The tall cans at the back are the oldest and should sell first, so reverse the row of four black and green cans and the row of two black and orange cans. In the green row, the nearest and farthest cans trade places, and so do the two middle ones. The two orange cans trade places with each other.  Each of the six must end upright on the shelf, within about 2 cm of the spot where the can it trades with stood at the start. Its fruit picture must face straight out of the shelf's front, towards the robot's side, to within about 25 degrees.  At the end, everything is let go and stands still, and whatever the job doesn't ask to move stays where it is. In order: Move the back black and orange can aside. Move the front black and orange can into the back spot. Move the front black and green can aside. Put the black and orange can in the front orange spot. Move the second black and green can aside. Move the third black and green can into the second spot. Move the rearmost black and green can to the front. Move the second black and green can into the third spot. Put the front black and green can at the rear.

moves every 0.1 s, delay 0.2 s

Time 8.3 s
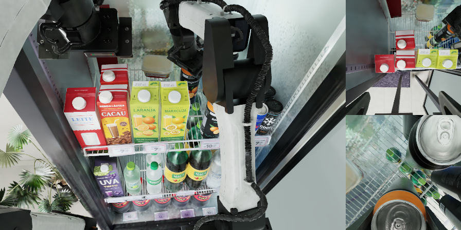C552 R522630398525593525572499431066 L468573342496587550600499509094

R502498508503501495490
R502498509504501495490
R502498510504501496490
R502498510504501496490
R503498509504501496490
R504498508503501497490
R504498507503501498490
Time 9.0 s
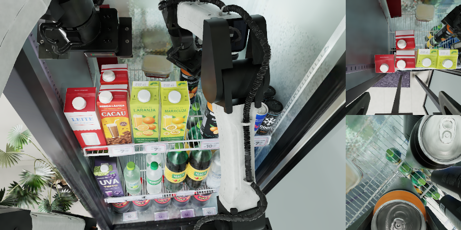C552 R521630398527593526573498431066 L468573342496587550600499509094

R504498506503501498490
R503498504
R503498503
R502498502
hold
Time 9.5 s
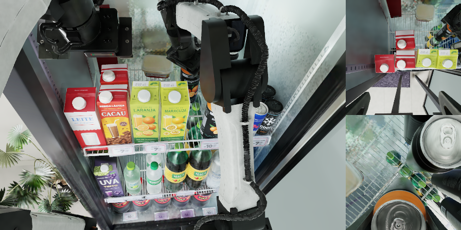C552 R522630400529592527572498431066 L468573342496587550600499509094

hold
hold
hold
hold
R500499499500500501523
R500499499500500501523
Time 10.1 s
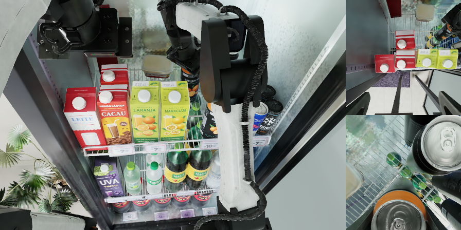C552 R522630400530591528572498431066 L468573342496587550600499509094

R499499498499500501518
R498500495
R498501495
R499501495
R498493496
R498484496
R498471496
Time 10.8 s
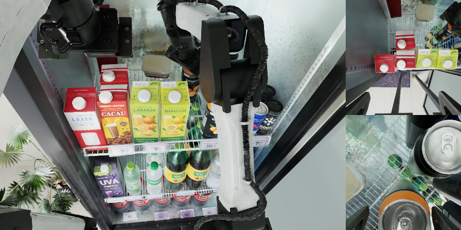C552 R522630401530591529572499430088 L468573342496587550600499509094

R499462495
R507463479497498502500
R514468462495497503500
R524478441493495504500
R530484430493493505500
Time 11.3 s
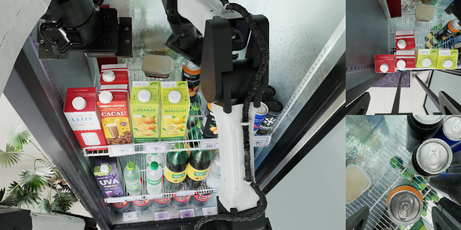C552 R523619399530591530572500430088 L468573342496587550600499509094

R531494430494492505500
R526501438497491506500
R519505452499491506500
R514507462500492505500
R507504478501493504500
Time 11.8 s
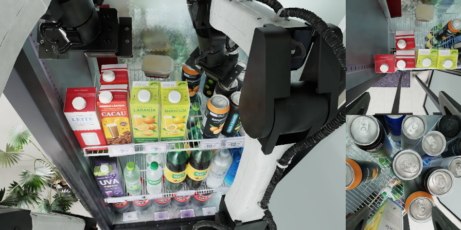C552 R538615368526594522574495433088 L468573342496587550600499509094

R503504486501494504500
R499502495501495503500
R497502499501496503500
R496501501501496503500
R496502500500496503500
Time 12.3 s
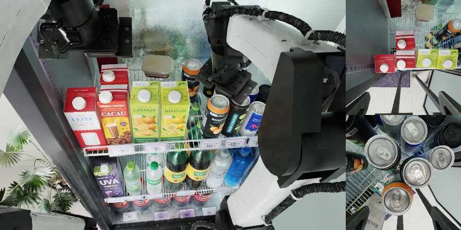C552 R541616362525594523576496435088 L468573342496587550600499509094

R496502500500496503500
R496502499500497503500
R497501500500497502500
hold
hold
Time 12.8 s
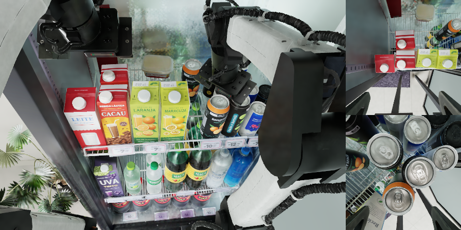C552 R540617362522595524577498436088 L468573342496587550600499509094

hold
hold
hold
R500509500
R499517500
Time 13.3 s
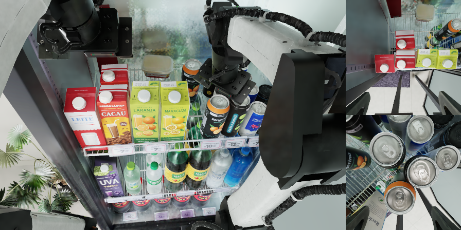C552 R540617362521595524578499438088 L468573342496587550600499509094

R498528501
R497533503
R497529505
R497525507
R497516508
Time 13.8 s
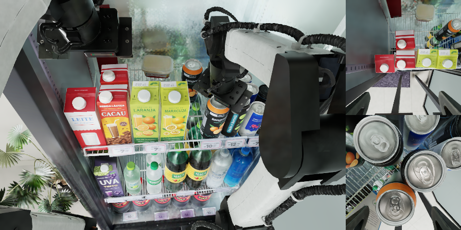C552 R540626360521595523578498438088 L468573342496587550600499509094

R498511507
R498509505
R498509502
R498510501
R498510500
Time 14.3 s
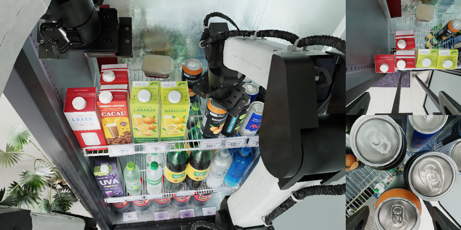C552 R540627362521594527578501438088 L468573342496587550600499509094

R499508500
R500504500
hold
hold
hold
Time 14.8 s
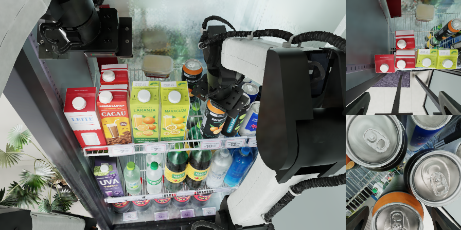C552 R540630362521595524578499438088 L468573342496587550600499509094

R500500500500501500460
R500500500500501500460
R500500500500501500478
R501500499500501500481
R501500499500501500481
R501500499500501500481
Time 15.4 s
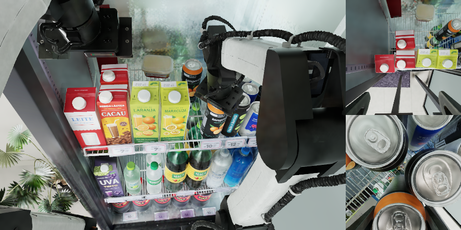C552 R540630362521595524578499437066 L468573342496587550600499509094

R501484507504501499490
R502468514509501499490
R499452514509504499490
R496437516509506499490
R488432521509510499490
R482437522508513498490
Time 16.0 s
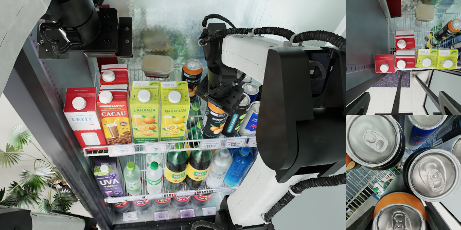C552 R539624363521595524576500435066 L468573342496587550600499509094

R484463517504515498490
R489484512501517497490
R494494518500515497490
R495494528502513496490
R496490531505511497490
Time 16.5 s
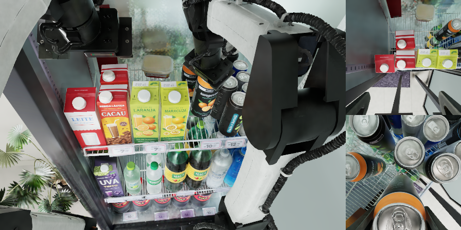C552 R530616371524595521564500424066 L468573342496587550600499509094

R498488530508509497490
R502494519508508497490
R504503512507508497490
R504506510507505497490
R504509509506503497490
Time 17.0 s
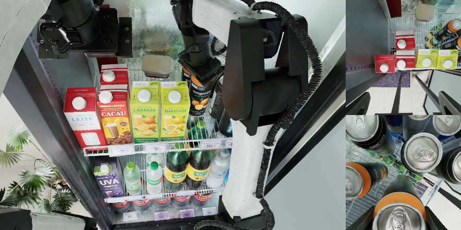C552 R528621378527595517554499416066 L468573342496587550600499509094

R504508509505501496490
R503504510506500496490
R503500510506499496490
R504498509506499496490
R504496507505499497490
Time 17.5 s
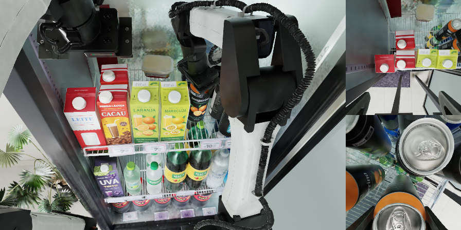C552 R528629378527595516552499414066 L468573342496587550600499509094

R504496505504499497490
R503495504502499497490
R503497502501499497490
R502498500500499497490
R502499499499499498490
R502499500
R502499500
R502499500
R502499500
R502499500
R502499500
R502499500
R502499500
R502499500
R502499500
R502499500
R502499500
R502499500
R502499500500499499514
R502499500500499499514
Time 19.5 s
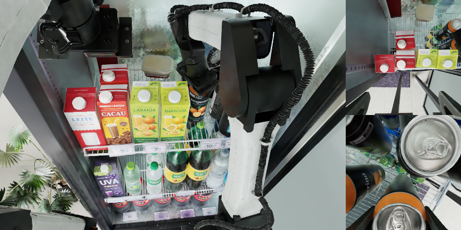C552 R528630378528595516552500415066 L468573342496587550600499509094

R501499500500499499512
hold
R498500499
R497500499
R497493499
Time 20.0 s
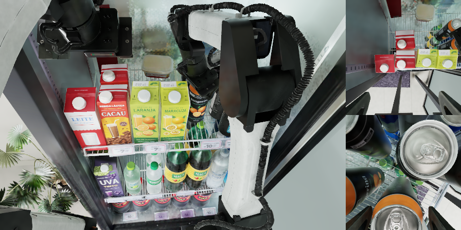C552 R529629379530594517552499415079 L468573342496587550600499509094

R498486499
R498473499500498502500
R499464499500497502500
R504465495500486500507
R510468491501476499507
R513474488502467499500
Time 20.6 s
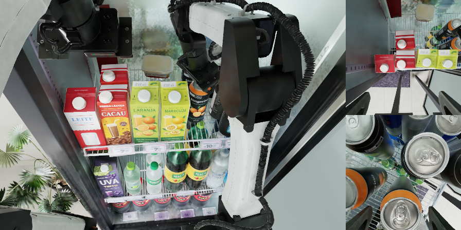C552 R528623380530594518556498417082 L468573342496587550600499509094

R516478489503462500500
R514483496505459501500
R510488501507457502500
R507490502508456503500
R506490503509455503500
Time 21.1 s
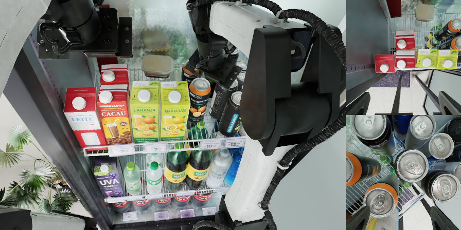C552 R537617373524594526585493448085 L468573342496587550600499509094

R506489505511455504500
R505489505511455505500
R505489504512455505500
R504489503512455506500
R505490500512455506500
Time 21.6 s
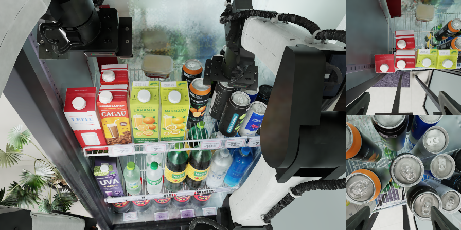C552 R545618370507594535600496492085 L468573342496587550600499509094

R506490499513456506500
R506491497513460507500
R506492495512464507500
R501493495510472506500
R497495495507479506500
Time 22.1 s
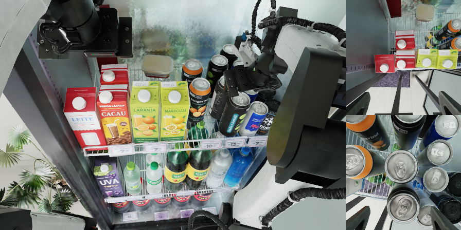C552 R555618368487591539594499535085 L468573342496587550600499509094

R491496499506485506500
R490496501505490507500
R490495503504494507500
R491495503504496507500
R492495503504498506500
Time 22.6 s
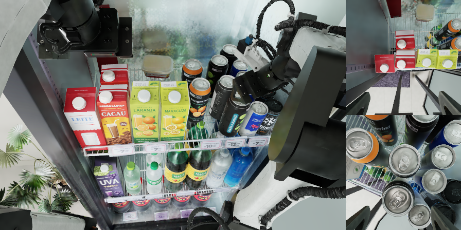C552 R556618366480590538587498550085 L468573342496587550600499509094

R492494504504498506500
R493495503504499506500
R494495502503499505500
R496496502502499503500
R498498501
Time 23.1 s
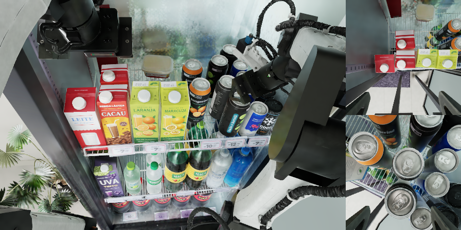C552 R554617367475588540586501551085 L468573342496587550600499509094

R499498501
hold
hold
hold
R502507500
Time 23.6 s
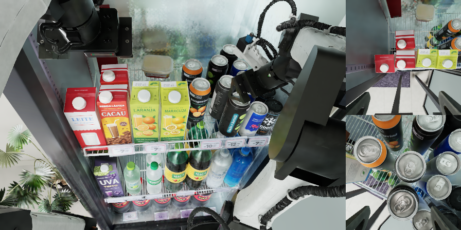C552 R554617367473588540586502552085 L468573342496587550600499509094

R503514500
R503521499
R503524499
R503523501
R503522503
R503521504
R503521503
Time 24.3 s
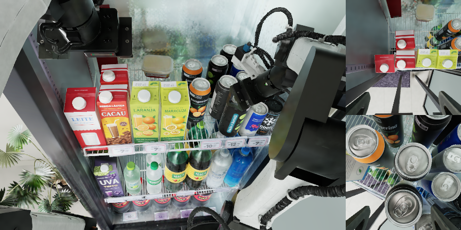C552 R554623366474588540586502552085 L468573342496587550600499509094

R502516502
R502512502
R502508502
R501508501
R501509500
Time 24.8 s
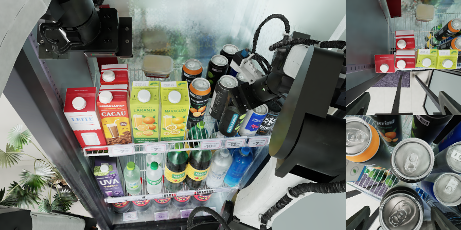C552 R554626367474587541586501552085 L468573342496587550600499509094

R501509499
R501508499
R500505499
hold
hold
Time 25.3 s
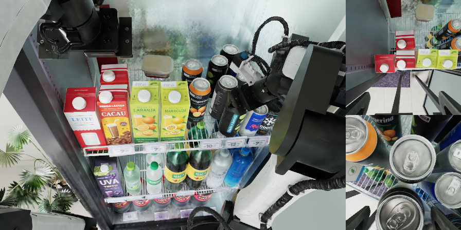C552 R554628367474588540586502552085 L468573342496587550600499509094

hold
hold
R500500499500500500461
R500500500500500500461
R500500500500500500480
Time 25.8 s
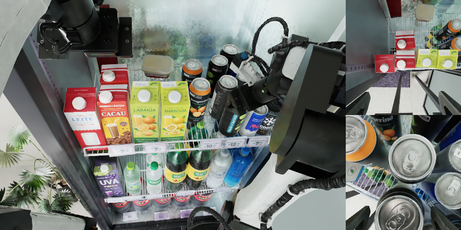C552 R554628367474588541586502552066 L468573342496587550600499509094

R500500500500500500481
R500500500500500500481
R501481508505500500490
R501462516511499499490
R501443515510500499490
R501425514510501499490
R499409513511501499490
R497404508512502499490
R493406498510503500490
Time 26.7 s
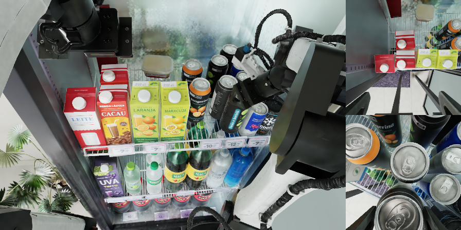C552 R555616369474587542586501551066 L468573342496587550600499509094

R491407493509504500490
R490407492508505500490
R489408491507506501490
R480416497507506501490
R472427504506506501490
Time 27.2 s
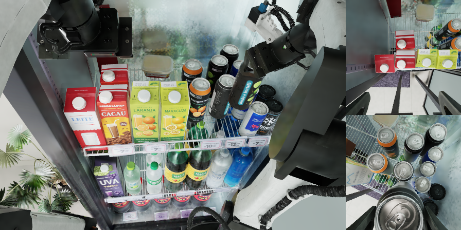C552 R555592369477586546588498548066 L468573342496587550600499509094

R455447520504507502490
R444462533502509503490
R436474541503512503490
R434478543505514503490
R435478535507517503490
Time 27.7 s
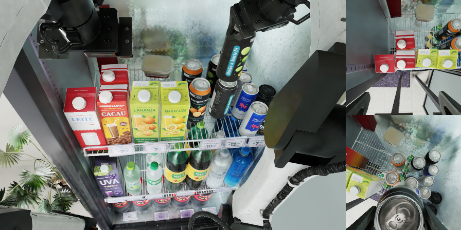C552 R536577377476586545588500547066 L468573342496587550600499509094

R435473531510518503490
R442475525513518503490
R448477524514518504490
R461494533515518504490
R469510545515518504490
